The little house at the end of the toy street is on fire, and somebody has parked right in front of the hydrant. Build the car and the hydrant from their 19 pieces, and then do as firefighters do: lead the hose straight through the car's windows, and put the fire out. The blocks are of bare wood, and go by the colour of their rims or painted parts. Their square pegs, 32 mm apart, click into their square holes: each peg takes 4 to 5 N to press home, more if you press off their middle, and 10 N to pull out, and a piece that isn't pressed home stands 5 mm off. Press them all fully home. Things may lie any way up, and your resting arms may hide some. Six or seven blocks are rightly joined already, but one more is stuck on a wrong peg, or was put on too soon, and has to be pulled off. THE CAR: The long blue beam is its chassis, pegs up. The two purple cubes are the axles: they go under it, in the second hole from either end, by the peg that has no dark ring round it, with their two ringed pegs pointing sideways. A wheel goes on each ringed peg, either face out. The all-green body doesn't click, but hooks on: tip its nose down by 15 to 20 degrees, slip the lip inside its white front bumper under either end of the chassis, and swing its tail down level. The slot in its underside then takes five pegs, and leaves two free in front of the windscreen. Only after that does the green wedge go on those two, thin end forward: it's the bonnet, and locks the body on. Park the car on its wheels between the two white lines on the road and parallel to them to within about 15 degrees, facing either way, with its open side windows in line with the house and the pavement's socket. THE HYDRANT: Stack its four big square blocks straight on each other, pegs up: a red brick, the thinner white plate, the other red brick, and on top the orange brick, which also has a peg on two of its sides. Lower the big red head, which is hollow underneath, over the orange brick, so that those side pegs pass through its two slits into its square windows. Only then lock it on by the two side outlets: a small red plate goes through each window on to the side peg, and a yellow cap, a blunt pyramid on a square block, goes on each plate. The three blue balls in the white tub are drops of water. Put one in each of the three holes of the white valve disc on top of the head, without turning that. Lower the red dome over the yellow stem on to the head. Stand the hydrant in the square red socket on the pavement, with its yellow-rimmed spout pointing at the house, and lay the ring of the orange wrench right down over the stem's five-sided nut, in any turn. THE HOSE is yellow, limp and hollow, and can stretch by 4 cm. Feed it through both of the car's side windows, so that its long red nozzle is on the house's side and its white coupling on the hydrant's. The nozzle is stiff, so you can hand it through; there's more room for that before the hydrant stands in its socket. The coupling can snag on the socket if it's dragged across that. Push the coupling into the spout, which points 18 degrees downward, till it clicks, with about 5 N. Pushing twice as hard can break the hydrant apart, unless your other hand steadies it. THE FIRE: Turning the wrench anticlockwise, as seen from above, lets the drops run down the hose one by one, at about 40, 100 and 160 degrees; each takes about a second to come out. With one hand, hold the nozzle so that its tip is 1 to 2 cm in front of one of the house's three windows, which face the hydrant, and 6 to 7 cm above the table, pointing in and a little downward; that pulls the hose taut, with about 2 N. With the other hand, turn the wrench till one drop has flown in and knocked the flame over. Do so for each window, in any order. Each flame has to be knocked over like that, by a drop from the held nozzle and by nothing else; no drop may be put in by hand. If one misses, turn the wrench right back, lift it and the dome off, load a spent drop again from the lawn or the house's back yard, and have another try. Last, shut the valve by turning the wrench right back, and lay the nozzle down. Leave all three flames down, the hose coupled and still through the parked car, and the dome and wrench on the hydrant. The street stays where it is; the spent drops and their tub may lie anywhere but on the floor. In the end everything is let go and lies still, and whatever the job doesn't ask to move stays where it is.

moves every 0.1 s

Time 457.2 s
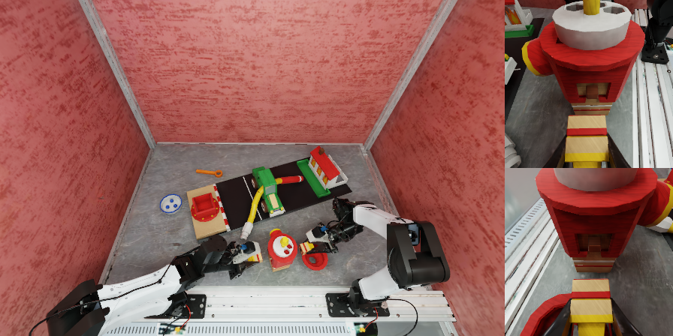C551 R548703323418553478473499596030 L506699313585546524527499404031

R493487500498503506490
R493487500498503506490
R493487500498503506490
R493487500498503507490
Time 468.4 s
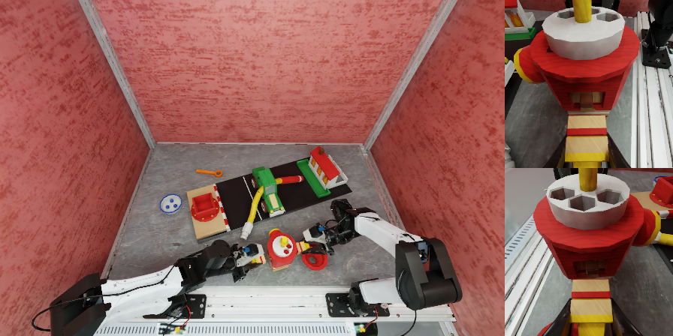C551 R543699322414548484481498598031 L509698312585545527530500405031

R500501502 L499501500
R500501502
R500501502
R500501502
R500501502
R500501502
R499501502 L501500500
R499501502 L504500501499500501490
R497501502500499499490 L506500502
R495501503500498499490 L508498502499501501490
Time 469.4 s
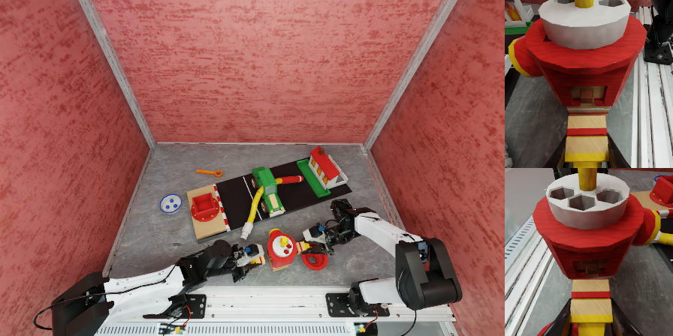C551 R543699322414549484481499598031 L509701312584548526530499405031

R494501502500497500490 L509493503
R494502502500497500490 L511488504
R495502501500497500490 L511486504501501498490
R495501501 L511486503502501498490
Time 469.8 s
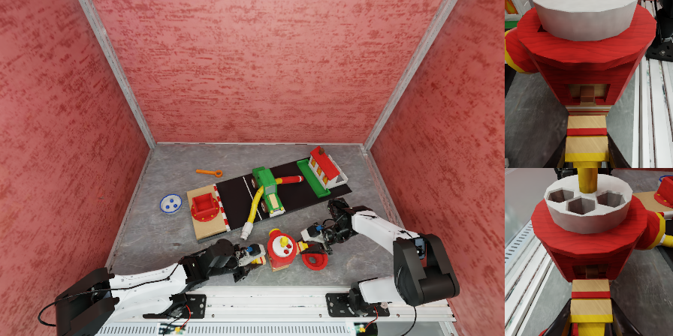C551 R542699322415549481478500598031 L509702313583550526530498405031

R496500502 L510485503502501497490
R497500502 L508489502
R498500503 L507491502
R498500502 L507490501
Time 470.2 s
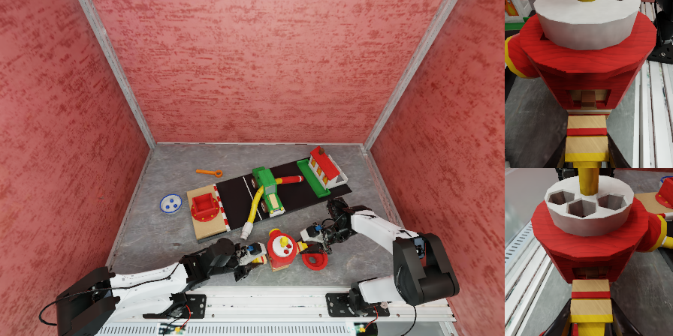C551 R541699322415549480477500597031 L510701313583550526530499405031

R498501502 L507489502502501498490
R498501502 L507489502502501497490
R498501502 L507488502502501497490
R498501502 L507489502502501497490
R498501502 L507489501502501497490
R498501502 L507488501502501497490
R499500502 L507489501502501497490
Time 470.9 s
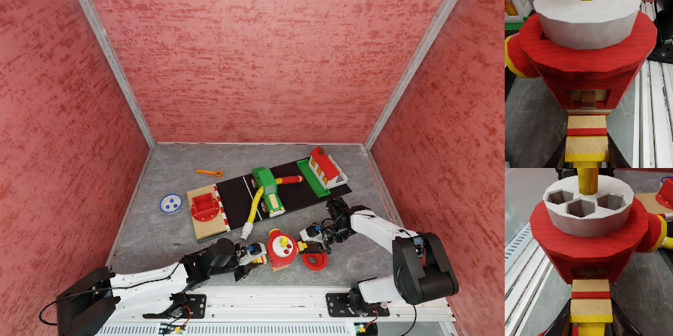C551 R541699322415549480477499597031 L510702313583550526530498405031

L507489502502501497490
L507489502502501497490
L507488502502501497490
L507489501502501497490
L507488501502501497490
L507488501502501497490
L507489502502501497490
L507489502502501497490
L507489502502501497490
L507489501502501497490
L507488501502501497490
L507489501502501497490
L507489502502501497490
L506489502502501498490
L506489502502501498490
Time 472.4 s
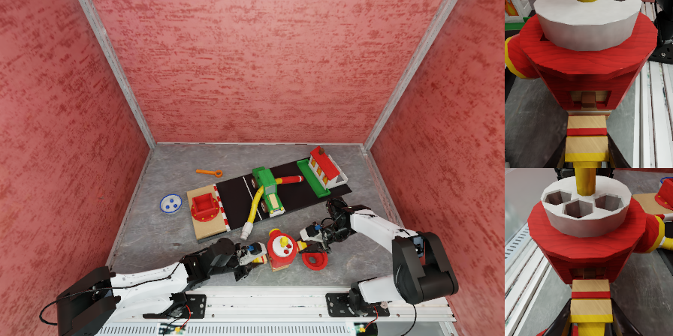C551 R541699323415549480477499597031 L510701313583550526530499405031

L506489502502501497490
L505491501
L505492500
L505492500
L505492500
L505492501
L505492501
L505492501
L505492501
L505492501
L504492501
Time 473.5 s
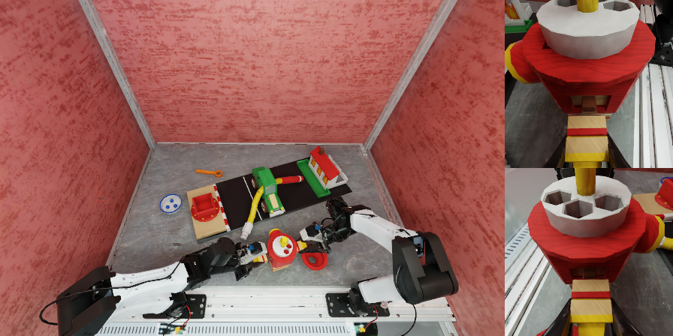C551 R541699323415549480477499597031 L511700314583549526530499405031

L504493501
L502496500
L501498500
L501498500
L501498499
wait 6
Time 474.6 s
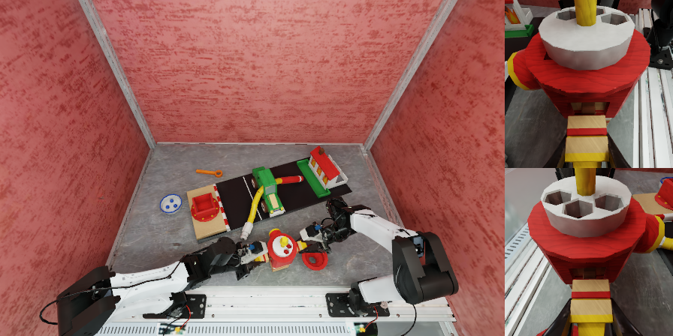C551 R541699323415549480477499597031 L512699314584547526530499405031

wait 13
R499501499500499500490 L501501500
R497502498500498499490 L502500500
R497501498 L503500500499500501490
R497501499500498500490 L502501501
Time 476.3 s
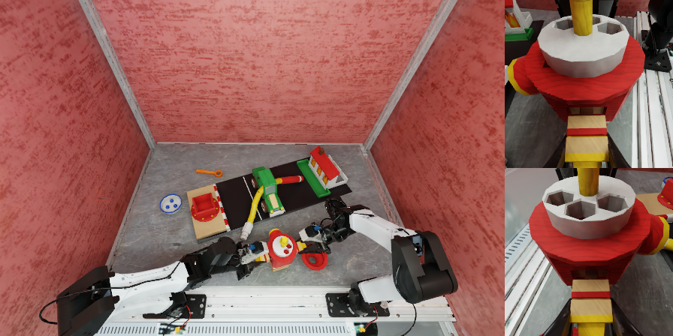C551 R540699322415549479475499597031 L512698313585547525529499404031

R497501500 L502503501
R497501500500498500490 L501504501
R497500499 L502503502
R496500500501498500490 L503502502499500502490
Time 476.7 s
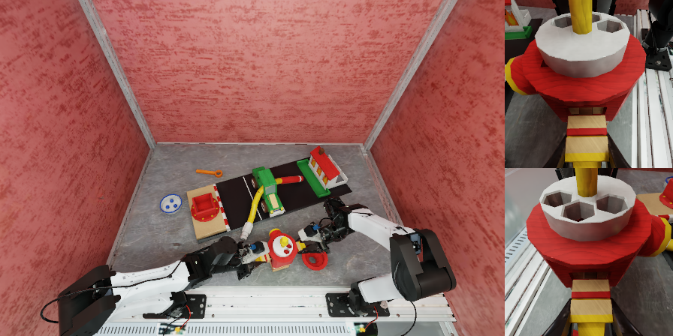C551 R540699322416549478474500597031 L513698313584548525529499404031

R496500499500498500490 L504502503
R496500499500497500490 L504501502
R496500499 L504501502
R496500499 L504500502
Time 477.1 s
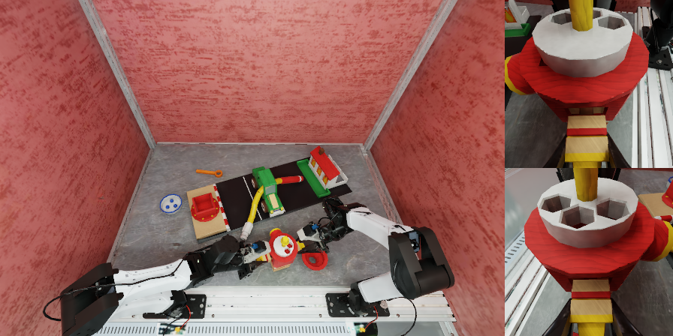C551 R539699322416549476473501596031 L513699314583549524529498404031

R497500499 L503500502
R497500499 L502499502
R497500499 L502499501
R497500499 L502499501
R497500499 L502500501
R498500499 L502500502
R498500499 L502500502
R498500500 L502499502
R498500500 L502499502
R498500499 L501500501
R498500500 L501499501
L501500501
L501499502
L501499501
L501500501
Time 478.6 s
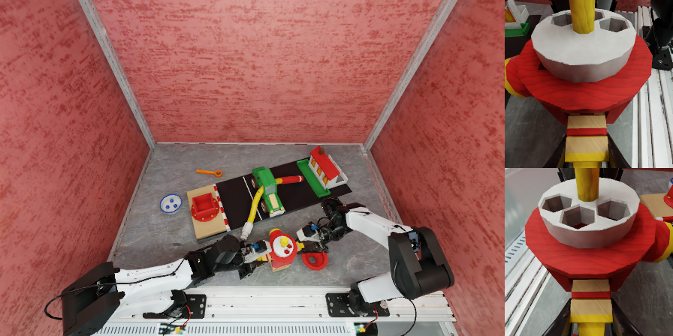C551 R539699322416549475472501596031 L514699314583550524529498404031

L501500501
L501500501
L501499501
L501499502
L501500501
L501499501
L501499501
L501499501
L501500501
L501499502
R498499499 L504499502
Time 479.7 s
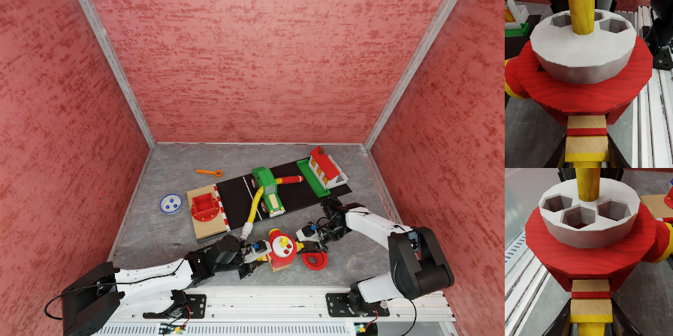C551 R538699322416549475472500596031 L514699314583550524529498404031

R496498497501501500490 L506499502
R495497497 L508494503501500498490
R495496496501500501490 L509489503502500497490
R495493495500499503490 L511483504503500495490
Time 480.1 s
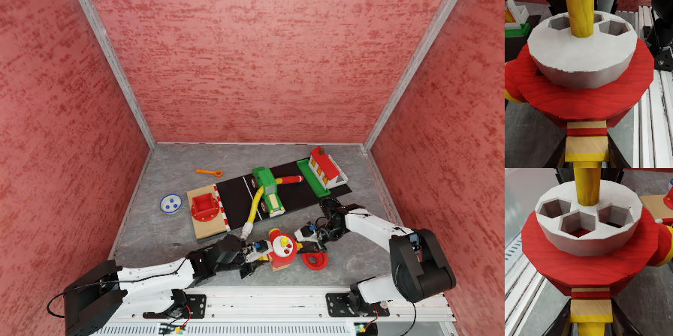C551 R537699322416549476472500596031 L515699314583550524529499404031

R494491494499499504490 L513476505504501492490
R493490493498499509490 L515471505506501487490
R493489492497498513490 L515467505508501481490
R493489492497496513490 L515467505508499482490
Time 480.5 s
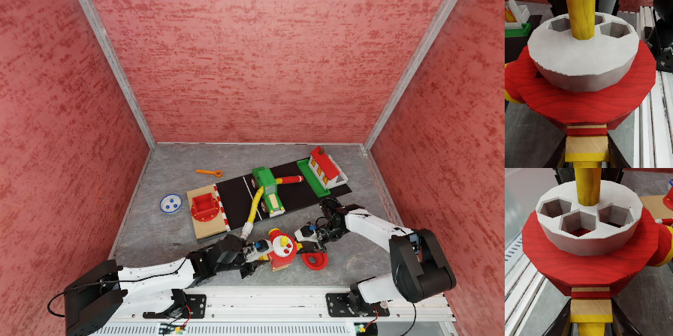C551 R537699322416548476472500596030 L515699314583549525530499405031

R493489492497493512490 L515467505508496482490
R492488492499494503490 L518467506505497492490
R492487492502496494490 L519467507503499500490
R492487491502502495490 L518467508503506499490
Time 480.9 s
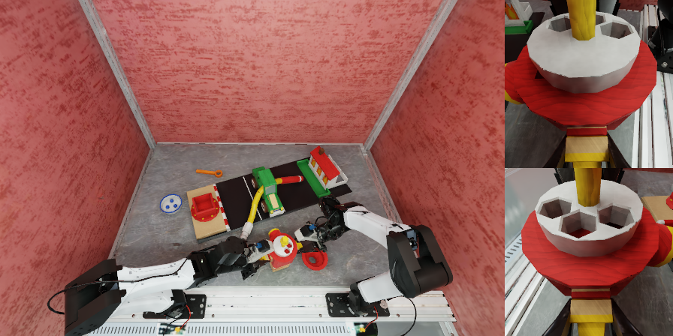C551 R538699322418551475470499595031 L515698314580553526532499405031

R492488491501507498490 L517469507504511495490
R490488491497506507490 L517469505507510487490
R490489492496502513490 L517468503508507481490
R492491495496497511490 L514475503507502483490
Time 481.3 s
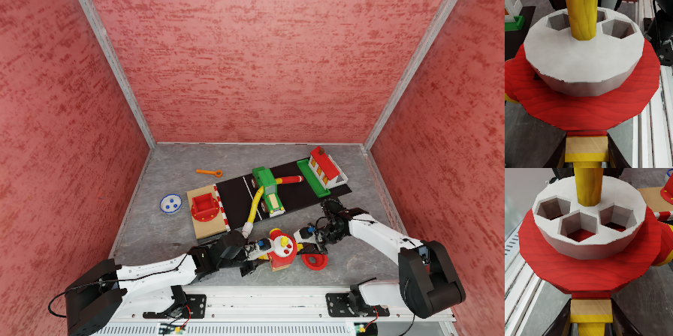C551 R538699322418554481476499597031 L515699315581555522527499404031

R494493495496495509490 L511480502506500486490
R496494497497495507490 L509483501504498489490
R496494497499495505490 L509484501504498490490
R497495497500497504490 L507487501504499492490
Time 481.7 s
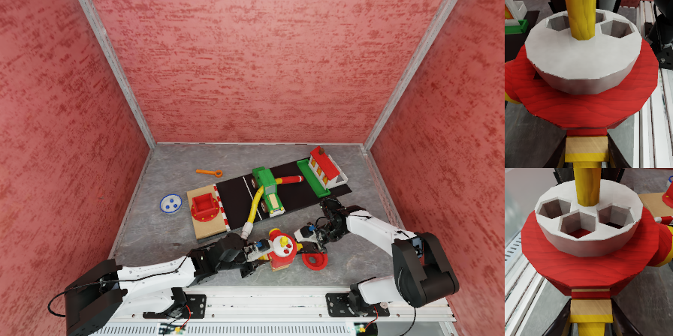C551 R537699322417551477474500596031 L515699314582553524528499404031

R498496497500498503490 L506490501503500493490
R499497497 L504492500502500494490
R499497498500499502490 L503495500502500495490
R500498498 L501498499501500496490
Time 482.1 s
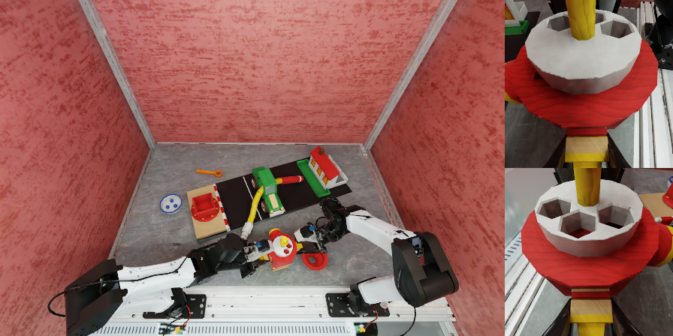C551 R537699322417550477473500596031 L515699314582552524529499404031

R501499499500499501490 L500500499501500497490
L500500499501500497490
L500500499501500497490
hold
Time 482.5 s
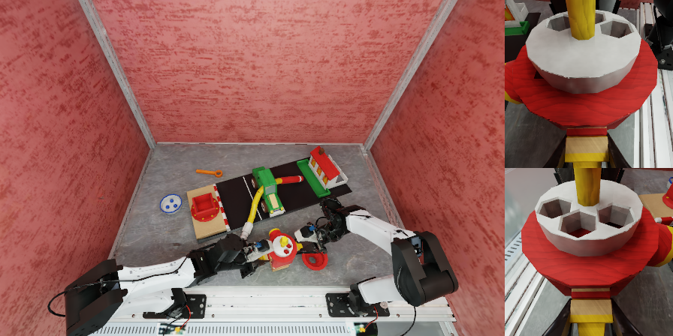C551 R537699322417550477473500596031 L515699314582552524529499404031

hold
hold
hold
hold
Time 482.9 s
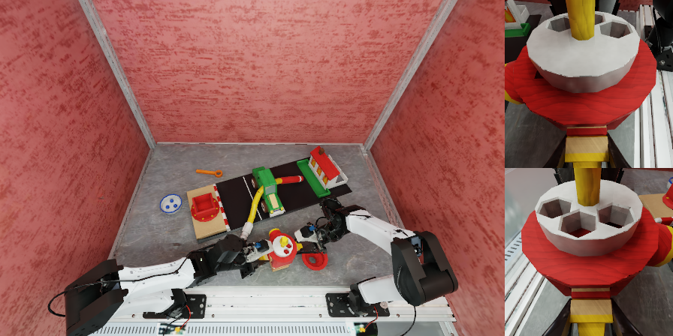C551 R537699322417550477473499596031 L515699314583550525529499404031

hold
hold
hold
hold
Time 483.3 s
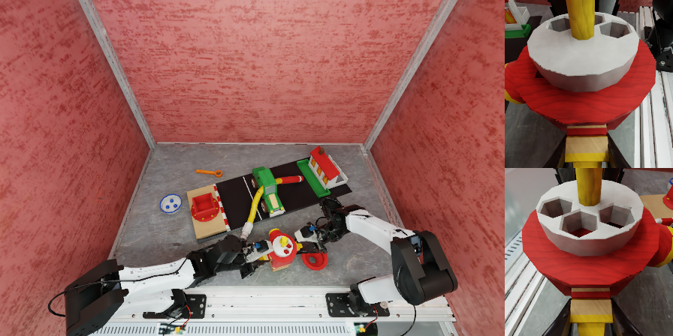C551 R537699322417550477472499596031 L515699314583550525529499404031

hold
hold
hold
hold
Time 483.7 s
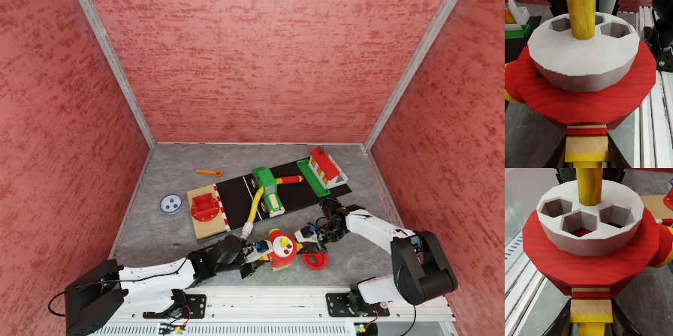C551 R537699322417550477472498596031 L515699314583550525529499404031

hold
hold
R500499499499500500517 L500500500500500500517
R500499499499500500517 L500500500500500500517
R500499500500500500516 L500500500500500500516
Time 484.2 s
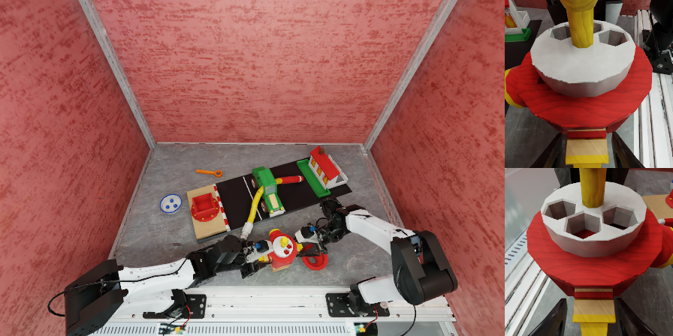C551 R538699321417549475472501596046 L516697314584548525528500404046

R499500502 L498504500
R499501503 L497507500498500503500
R499501504 L497507500498500503500
R500501504 L497507500498500503500
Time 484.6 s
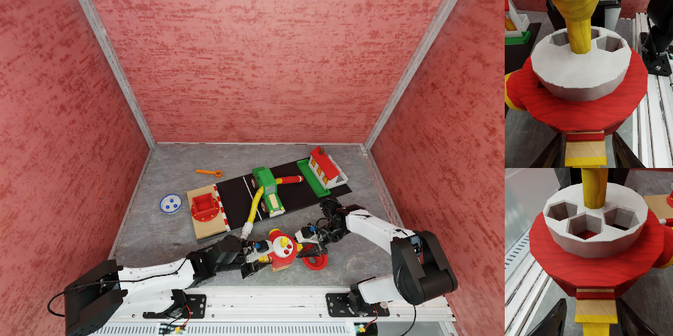C551 R538699320417549475472501596047 L516697314585547524528499404047

R500501504 L497507500499499503500
R500501504 L497507500499499503500
R499501504 L497507501499499503500
R499501504 L496507501499499503500
R499501504 L496507501499499503500
R500501504 L496507501499499503500
R500501504 L496507501499499503500
R500501504 L496508501499499503500
R499501504 L497507501498499503500
R499501504 L497507500498499503500
R499501504 L497507500499499503500
R500500504 L497507500499499503500
R500501504 L497507500499499503500
R500501504 L497507501499499503500
R499501503 L497507501499499503500
R499501503 L497507501499499503500
R499501504 L497507500499499503500
R500501504 L497507500499499503500
R500501504 L497507500499499503500
R500501504 L497507501499499503500
R499501503 L497507501499499503500
R499501503 L497506501499499503500
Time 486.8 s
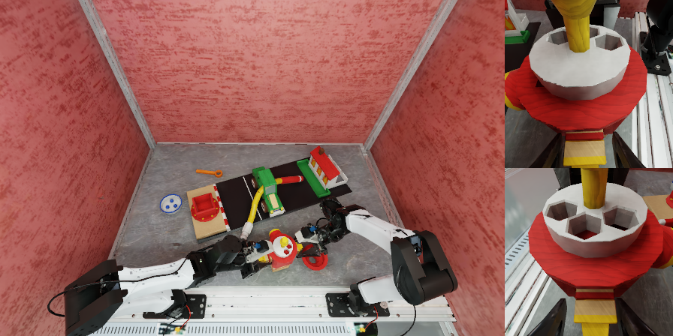C551 R538699321417549475472500596047 L516697314585547524527499404047

R499501503 L498506500499499503500
R500501503 L498506500499499503500
R500501503 L498505501
R500501502 L498504502
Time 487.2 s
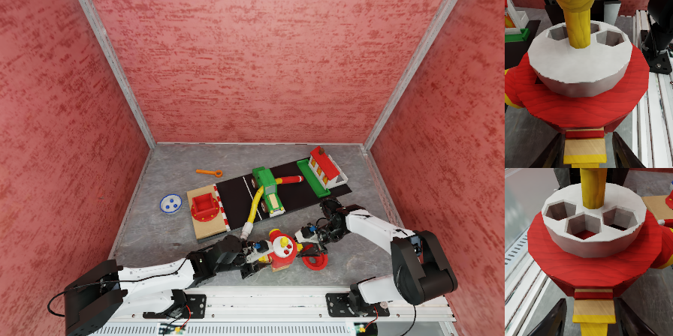C551 R537699321417549475472500596047 L516698314584548524528499404047

R500501502 L498504501
R500501502 L499504501
R512494506 L490498498499498502500
R523487509 L481493496499497502500
R527474507 L476490495498492502500
